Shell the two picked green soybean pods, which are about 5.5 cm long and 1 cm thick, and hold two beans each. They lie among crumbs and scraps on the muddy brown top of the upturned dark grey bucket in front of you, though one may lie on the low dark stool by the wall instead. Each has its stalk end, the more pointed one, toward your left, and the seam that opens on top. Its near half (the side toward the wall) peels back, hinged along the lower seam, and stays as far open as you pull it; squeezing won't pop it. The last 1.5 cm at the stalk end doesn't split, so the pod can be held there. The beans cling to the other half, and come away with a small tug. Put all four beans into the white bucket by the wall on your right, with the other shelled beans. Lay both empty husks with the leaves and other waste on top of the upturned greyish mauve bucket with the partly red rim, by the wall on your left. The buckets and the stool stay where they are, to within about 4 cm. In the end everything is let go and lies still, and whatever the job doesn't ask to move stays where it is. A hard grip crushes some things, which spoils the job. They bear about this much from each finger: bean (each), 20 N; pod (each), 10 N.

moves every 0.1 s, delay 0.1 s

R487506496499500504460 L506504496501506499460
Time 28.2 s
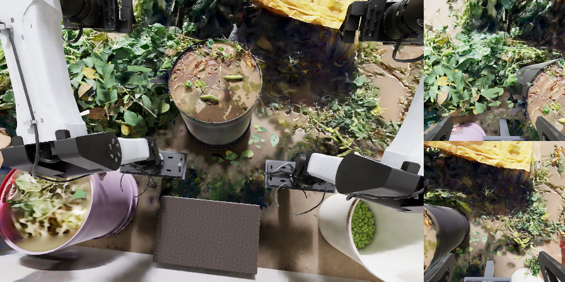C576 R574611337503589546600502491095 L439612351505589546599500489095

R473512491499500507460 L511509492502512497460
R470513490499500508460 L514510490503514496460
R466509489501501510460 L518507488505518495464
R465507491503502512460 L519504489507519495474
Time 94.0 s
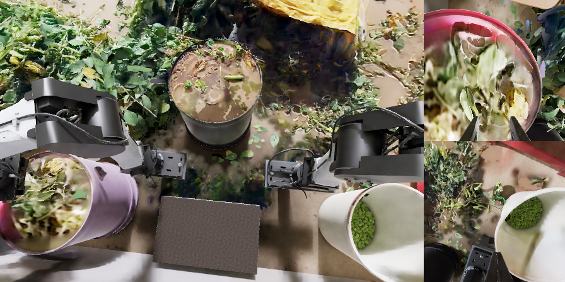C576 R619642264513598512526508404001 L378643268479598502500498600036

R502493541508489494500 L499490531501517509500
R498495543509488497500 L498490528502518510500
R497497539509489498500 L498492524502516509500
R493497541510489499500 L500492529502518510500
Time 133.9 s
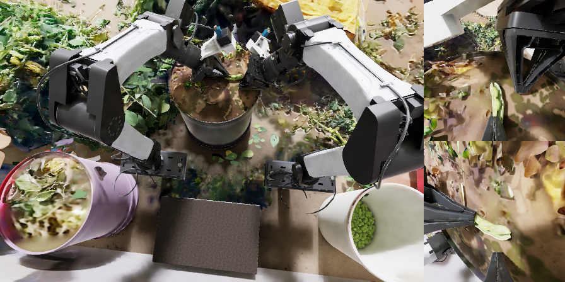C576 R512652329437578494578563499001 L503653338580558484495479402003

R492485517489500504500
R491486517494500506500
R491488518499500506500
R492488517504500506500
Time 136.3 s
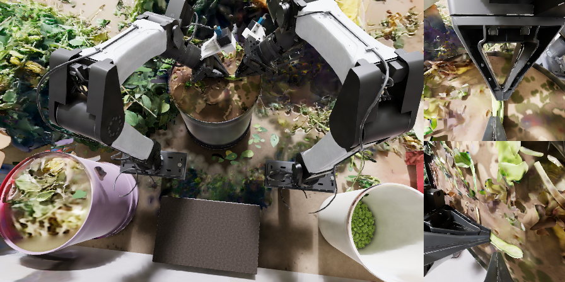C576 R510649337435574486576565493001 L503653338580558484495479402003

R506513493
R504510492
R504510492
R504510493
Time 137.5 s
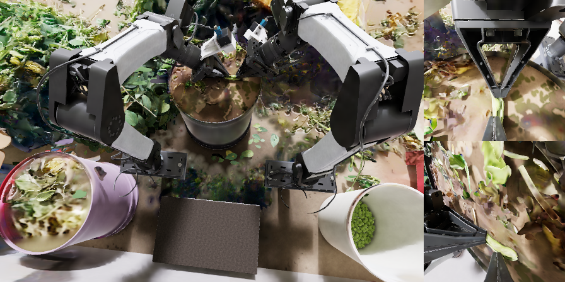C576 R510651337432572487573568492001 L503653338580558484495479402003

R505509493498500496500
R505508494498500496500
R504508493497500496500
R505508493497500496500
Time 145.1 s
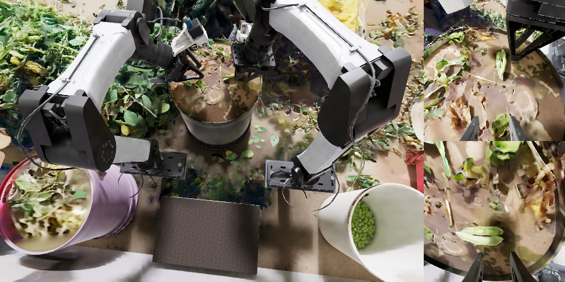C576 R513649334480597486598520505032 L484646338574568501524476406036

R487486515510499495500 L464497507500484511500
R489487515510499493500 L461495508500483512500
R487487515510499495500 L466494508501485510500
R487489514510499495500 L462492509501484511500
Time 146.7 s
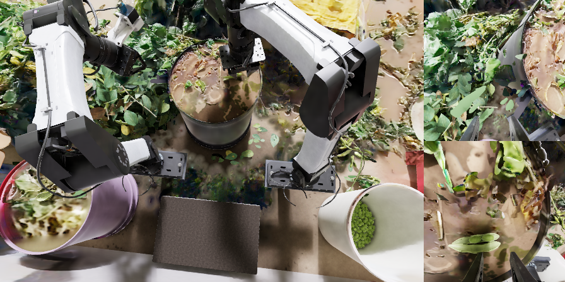C576 R513649336508599493599493513032 L443642343534589531582488444036

R487495510506501507500 L473495508501490508500
R489496509505501506500 L475496508501491508500
R490496506503501505500 L475495508501491508500
R494497502501500503500 L477495508501492508500
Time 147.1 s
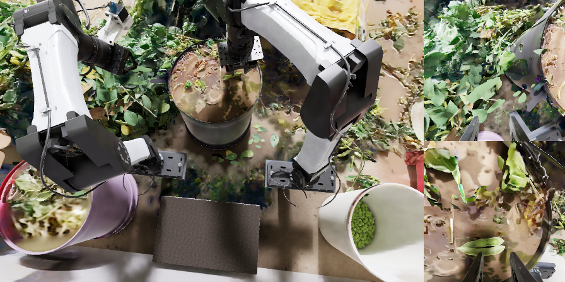C576 R511649339504600498599497512032 L437641343527591532588491453036

R500497497 L478495509501493507500
R502497496 L480496509501493507500
R502497497 L480496508501493506500
R503497497 L480496508502493506500
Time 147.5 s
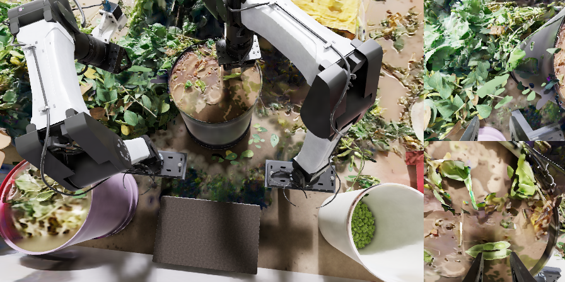C576 R509649340501600498599499511032 L433641344522592532590494458036

R503497497 L481495509502494506500
R502498498 L485495509502496506500
R502499499 L487495509503497505500
L489496508503498504500
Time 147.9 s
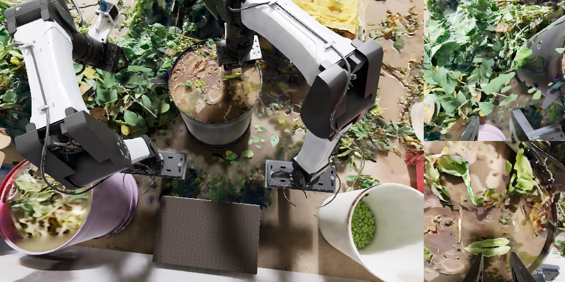C576 R510648339502600497599499512032 L431641344519593532592495461036

L490496508503498504500
L490496508503498504500
L491496508503498504500
L493497507502499503500
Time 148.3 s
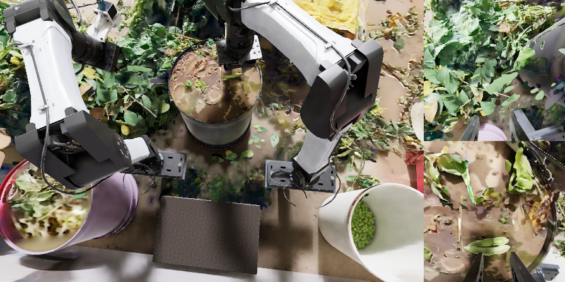C576 R510648339502600497599499512032 L430640344517593533593497462036

L496498504
L498500502
hold
hold
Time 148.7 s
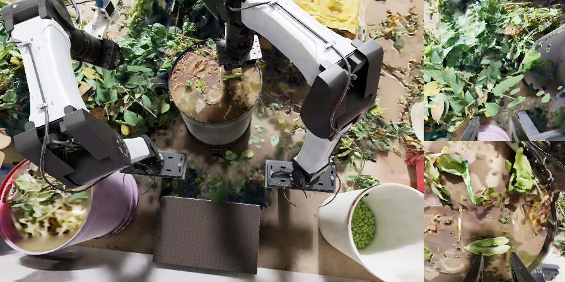C576 R510648339502600497599499512032 L428640346514593535593499463036

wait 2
R498500502501496500500
R496500505501492500500
R494501506501488500500
R493502508500487500500
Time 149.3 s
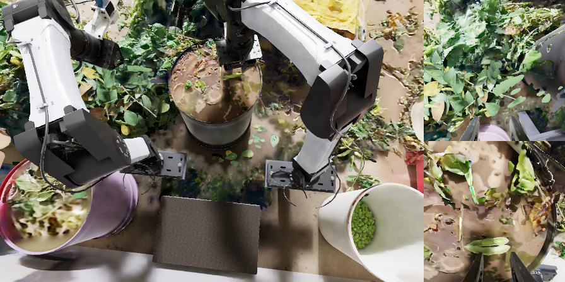C576 R509648339501600498599499515032 L428640346514593535593500463036

R495508505499490499500
R496513503498494498500
R498515501497496498500
R498515501497498498500
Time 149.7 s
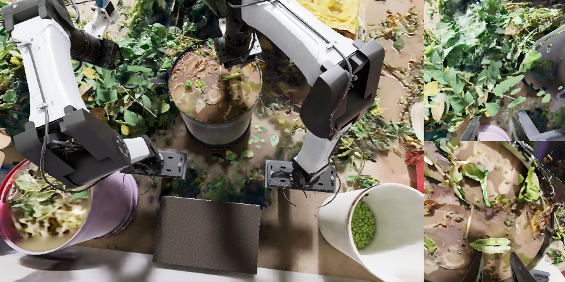C576 R508646341500600500597500524032 L428640346514593535593500463036

R498515501497498498500
R499515501497499497500
R499515500497499497500
R499515500497500497500
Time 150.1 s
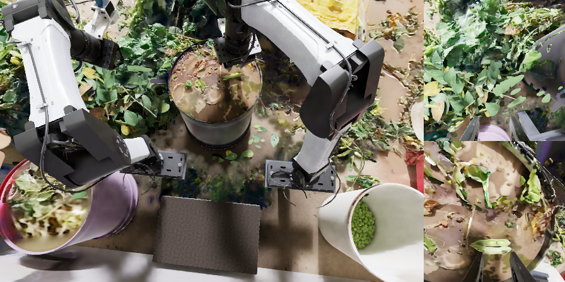C576 R508646341500600500597500525032 L428640346514593535593500463036

R499513500497500498500
R499507500
R500502500
hold
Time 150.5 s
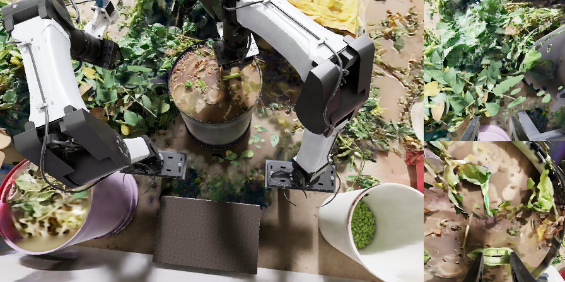C576 R508650341502600498597499525032 L428640346514593535593500463036

hold
R500501499
R501503498
R501504498
R500503498
R500502498
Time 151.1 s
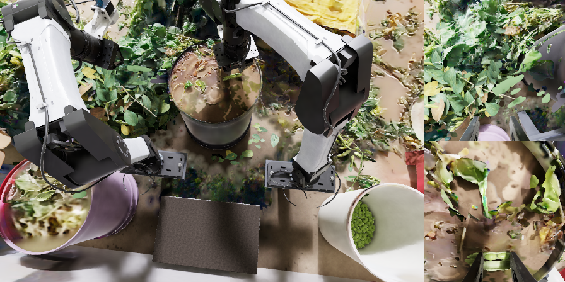C576 R508652340503600496597498525032 L428640346514593535593500463036

R500502498
R500503497
R500506497
R500506497
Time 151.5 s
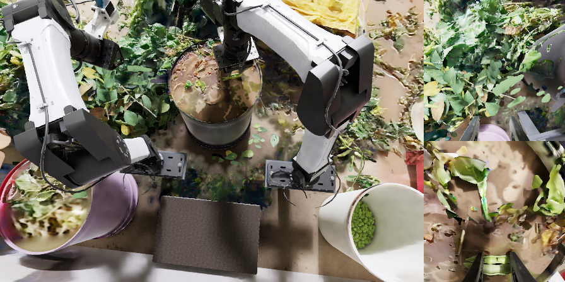C576 R508653340502600498597499525032 L428640346514593535593499463036

R500505497
R500505497
R500505497
R500505497
R500503497
R500501497
R500501497
R500501497
R500501497499500499495
R500501497499500499495
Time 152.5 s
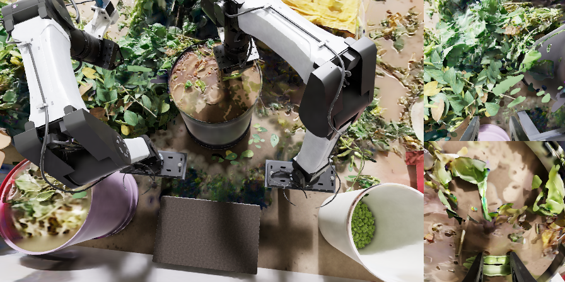C576 R508653340501600499597499525031 L428640346514593535593499463036

R501501497
R501501497
R501501497
R501501497
R501501497
R501501497
R501501497
R501501497
R501501497
R501501497
R501501497
R501501497
R501501497499500500494
R501501497499500500494
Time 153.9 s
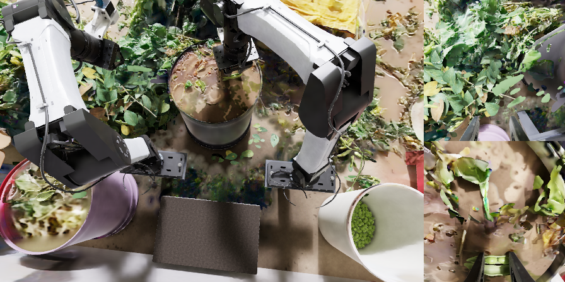C576 R508653340501600499597499526029 L428640346514593534593499463036

R501501497498500500495
R500501497
R500501497
R500501497
R500501498499486500506
R500501499499471500500
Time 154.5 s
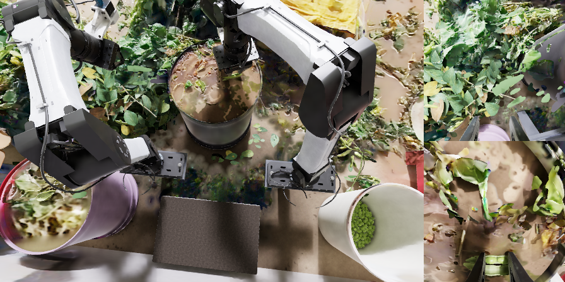C576 R508653341502600500596498526027 L428640346514593534593499463036

R500501499499459500500
R501501498499452499500
R501502499502463495500
R501503500506476491500
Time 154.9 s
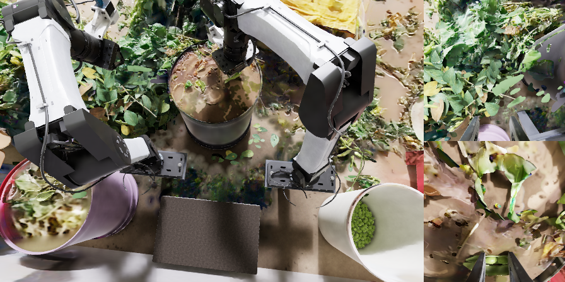C576 R508653340501600499583500556027 L428640346514593534593499463036

R501503502509487489500
R502504501510493487500
R503504501510497487500
R503505501511499486500
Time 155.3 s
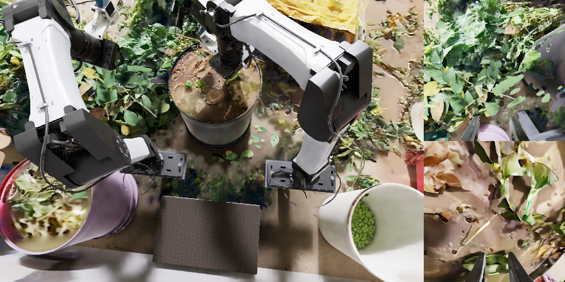C576 R507652340510599509572487568027 L428640346514593534593499463036

R504505501511501487500
R504506501511502487500
R504506501511503488500
R504506501511503487500
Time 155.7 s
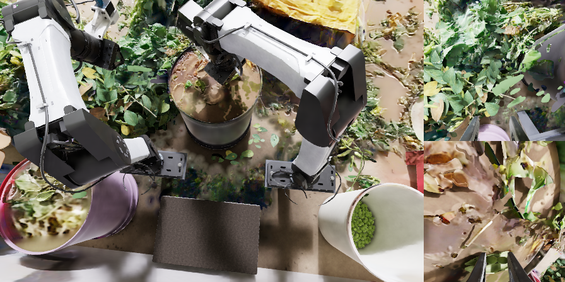C576 R507652340522595521567469568025 L428640346514593534593499463036

R505507501510503487500
R505507501510504487500
R504508501510504487500
R504508500510504487500
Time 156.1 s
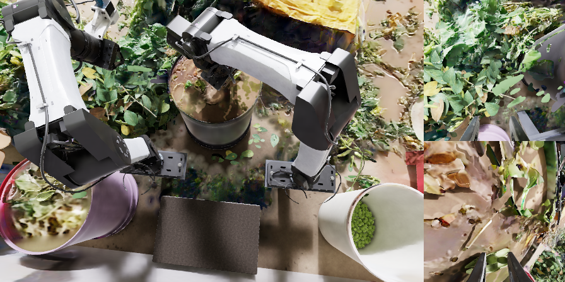C576 R506651340533589532562454564025 L428640346514593534593499463036

R504508500507503491500
R505509501504504494500
R505501501501504497500
R504493501499503498500
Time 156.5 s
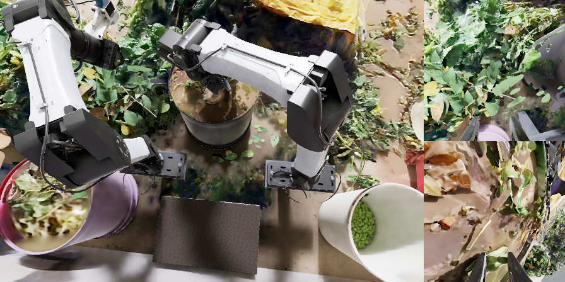C576 R506651340539583540558444559025 L428640346514593534593499463036

R505489500497503500500
R507484498496502502500
R510487495493502507500
R513490493490502512500
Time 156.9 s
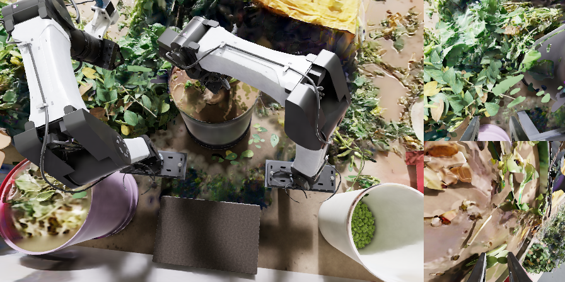C576 R506650338540584536558446561025 L428640346514593534593499463036

R515492491488502516500
R516494488487501517500
R508494492491499513500
R503496494492498514500
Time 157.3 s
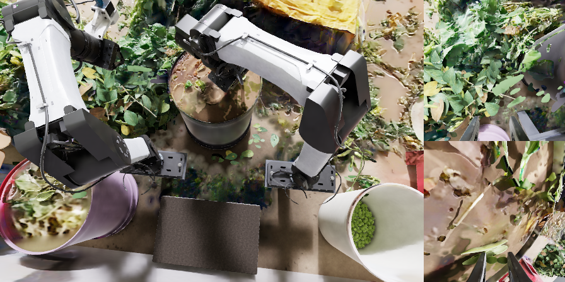C576 R512650335532592523566461564025 L428640346514593534593499463036

R501497496492498514500
R501496496494499513500
R500496499493500515500
R497498500492499517500
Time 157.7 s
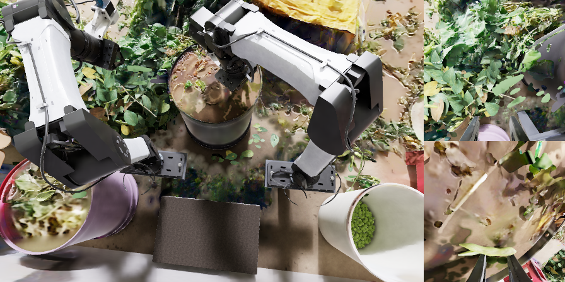C576 R514652333523597512569475568025 L428640346514593534593499463036

R497500501490499518500
R496503500489499518500
R495502499491499514500
R495502499495498509500
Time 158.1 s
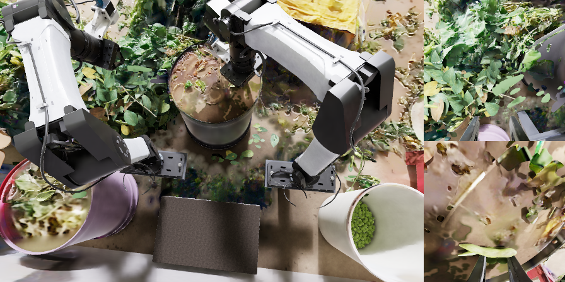C576 R514652333509600502573492568025 L428640346514593534593499463036

R495501499498498506500
R496501500499499504500
R497501500499499503500
R497501500499500503500
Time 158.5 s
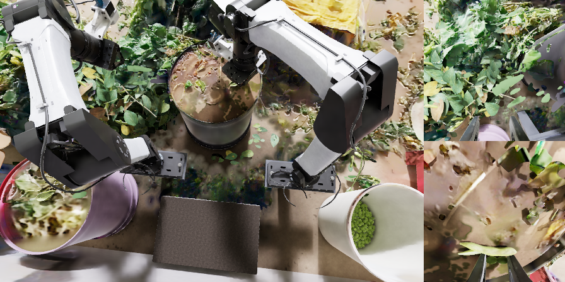C576 R514653333505600500572496569025 L428640346514593534593499463036

R497501500499500503500
R497501500499500503500
R497501500499500503500
R498496500499500503500
R498491500499500503500
R499486499499500503500
R500482499500500503500
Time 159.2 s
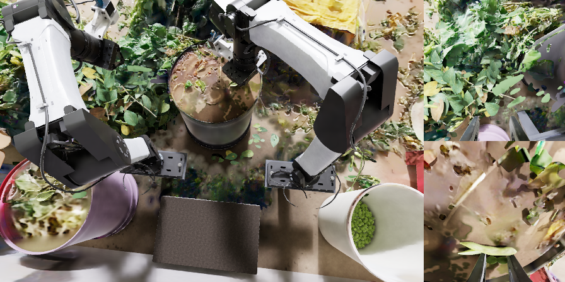C576 R514652333504600499572498569025 L428640346514593534593499463036

R503483497
R507487494
R509490491503500502500
R511491490503500502500
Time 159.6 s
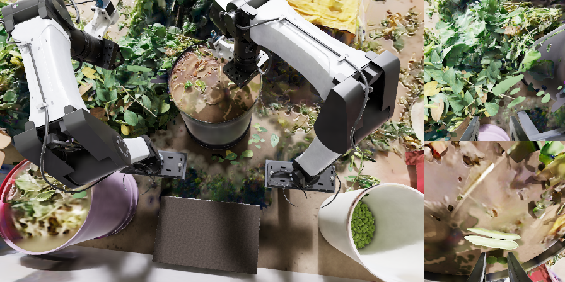C576 R515651331504600496572500569025 L428640346514593534593499463036

R508491494504500502500
R505494499504500502500
R503497501504500502500
R502497503504500502500
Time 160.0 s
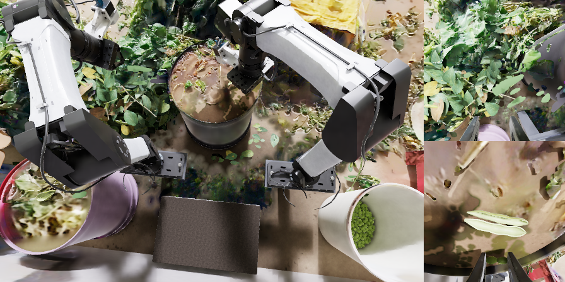C576 R517652327505600494572501570025 L428640346514593534593499463036

R500497505505500503500
R499497506506500503500
R499498507506501503500
R499497507505501503500
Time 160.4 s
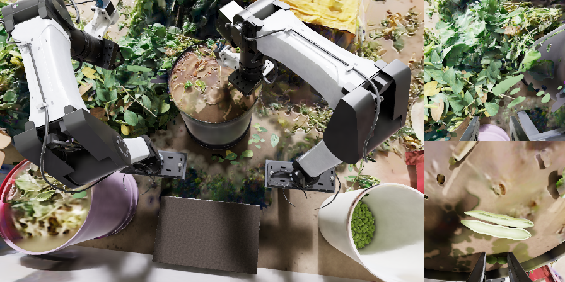C576 R518654326505600495572500570025 L428640346514593534593499463036

R499497507504501502500
R499497507504501502500
R499497507504501502500
R499497507504501502500
R499497507504501502500
R499497506504500502500
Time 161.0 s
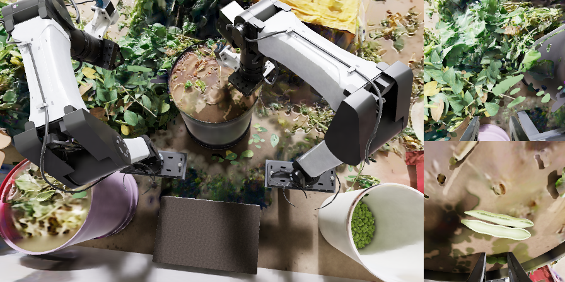C576 R518654326504600495572500570025 L428640346514593534593499463036

R499497506503500502500
R499497506503500501500
R499497506503500501500
R499497506503500501500
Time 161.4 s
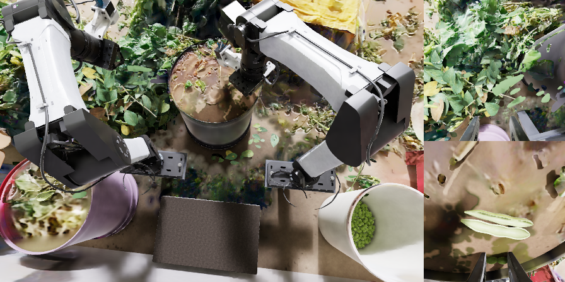C576 R518654326503600496572501569025 L428640346514593534593499463036

R499497505503500501500
R499498505
R499499503
hold
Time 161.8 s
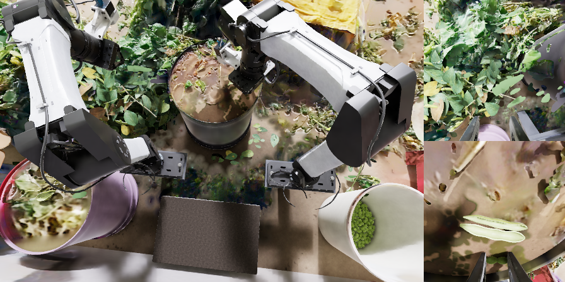C576 R517653328501600498572500569025 L428640346514593534593499463036

R501499498
R502499498
R502499497
R502499497
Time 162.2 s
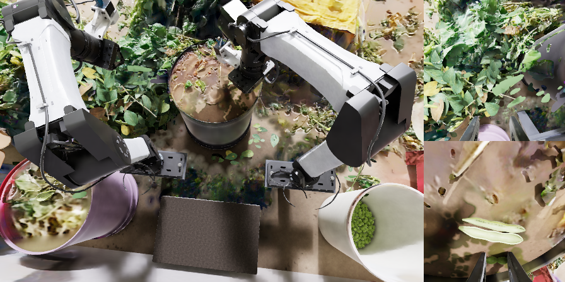C576 R517653328501600499572500569025 L428640346515593534593499463036

R501499497
R501499497
R501499497
R501499497
R501499497
R501499498
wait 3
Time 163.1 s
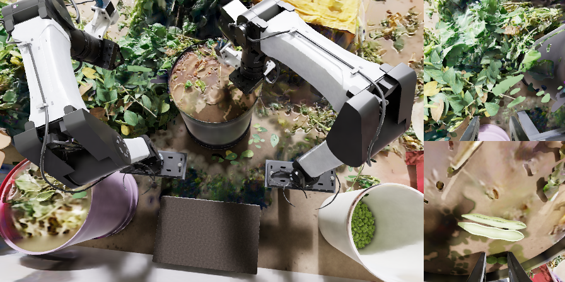C576 R518653328502600498572500569025 L428640346515593534593499463036

hold
hold
R499500500500500500514
R499500500500500500505
hold
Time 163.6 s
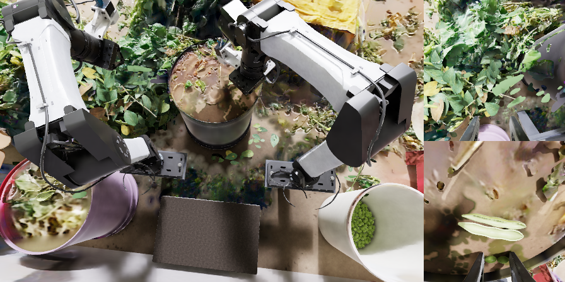C576 R518653328502600498572500569033 L428640346515593534593499463036

R500500500500500500495
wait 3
R501496499
R502492498
R505489501
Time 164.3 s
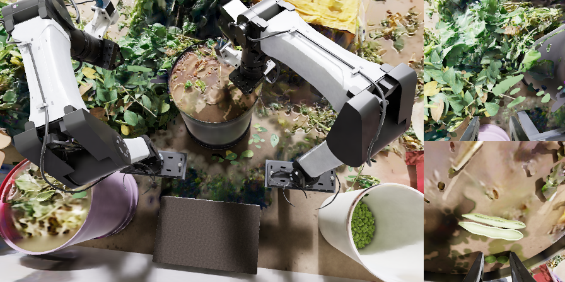C576 R518653328502600498572500569031 L428640346515593534593499463036

R507489503
R507493503500518500500
R505497501499536500500
R503499499499550500500
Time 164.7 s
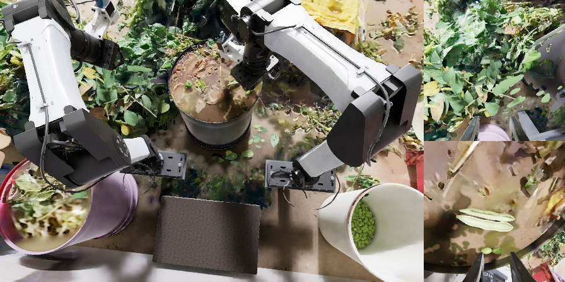C576 R519650329502600499577500564031 L428640346515593534593499463036

R502499499499559500500
R501500499499563500500
R501500500500565500500
R501500500500566500500
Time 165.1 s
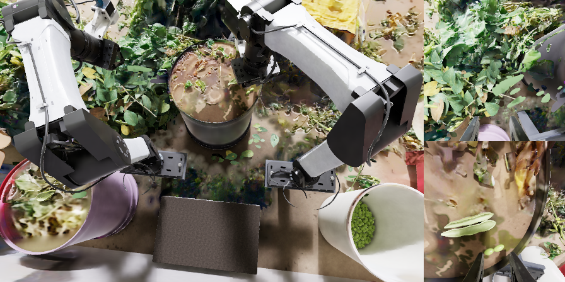C576 R519650329502600498598498517031 L428640346515593534593499463036

R501500500500567500500
R501500500500567500500
R501500500500568500500
R500500500500550500500
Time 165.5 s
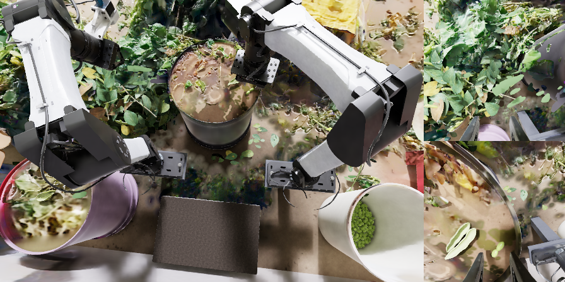C576 R519650329502600498590498457031 L428640346515593534593499463036

R500500501500532500500
R500500501500517500500
R500500501500509500500
R500501500500505500500
